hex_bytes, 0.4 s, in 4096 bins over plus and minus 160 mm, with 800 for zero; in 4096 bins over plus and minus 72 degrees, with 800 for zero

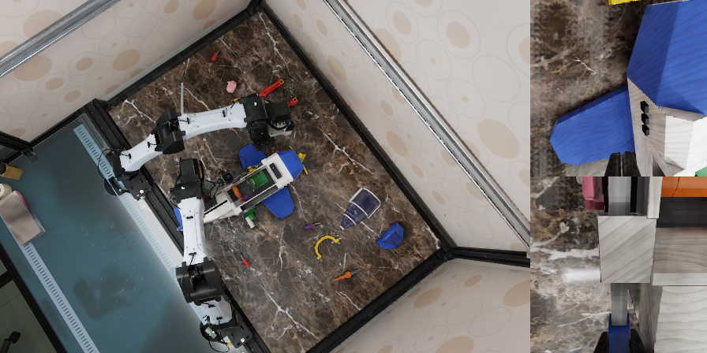R -197 1259 123, 4 100 2, 52 0 -85, 12. L -7 1254 290, 9 94 -32, 37 -33 -87, 2. Camera 1346, 0 99 15, 100 0 0

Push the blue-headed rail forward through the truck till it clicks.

800800800800800800FFF7FD7FA8017FC7FB7FEFCD
